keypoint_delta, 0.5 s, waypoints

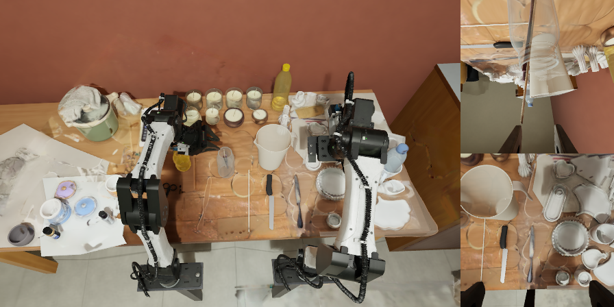R 263 681 421, -1 88 47, 100 0 2, 94. L -61 779 511, 76 64 13, -6 -13 99, 31. Camera 1000, -2 85 52, 100 2 0

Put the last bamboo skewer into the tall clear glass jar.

R500500500495500500504500500 L533455448482522497450544495
